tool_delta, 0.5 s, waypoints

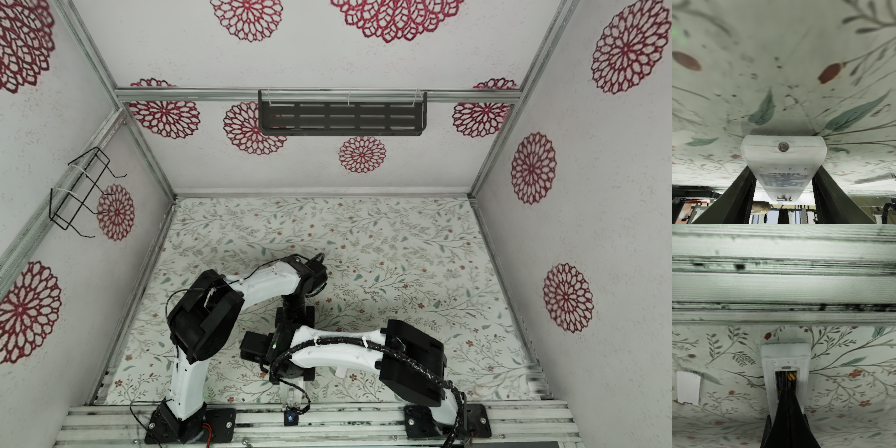R -92 868 208, -2 100 3, -100 -1 -4, 0. L -97 896 309, 0 94 -35, 100 2 5, 49. Camera 915, 1 78 62, 100 -1 0

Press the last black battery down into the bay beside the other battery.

R502495515502501499500 L503501502500502500486
